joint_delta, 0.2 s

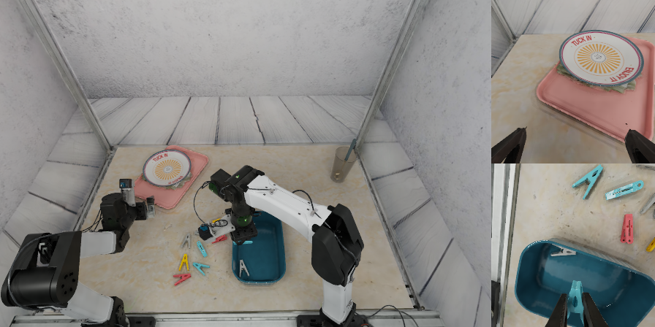R joints 48 106 94 -81 -9 -61, 205 -37 147, -13 9 -99, 94 32 -10, 17. L joints 3 88 26 34 0 1, 390 326 89, 89 5 -45, 4 -100 -2, 93. Camera -153 -57 875, 67 0 -74, -1 -100 0

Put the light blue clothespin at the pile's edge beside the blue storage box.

R565636612515500609483 L500500500500500500501
